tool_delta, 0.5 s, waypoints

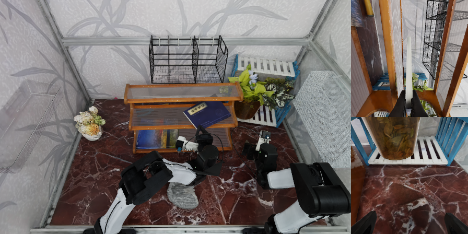R 382 813 504, 20 41 89, 98 -1 -21, 92. L 106 706 518, -9 -1 100, 1 -100 0, 8. Camera 885, 0 77 64, 100 0 0

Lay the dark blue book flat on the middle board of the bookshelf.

R500500500 L498481492497506500515
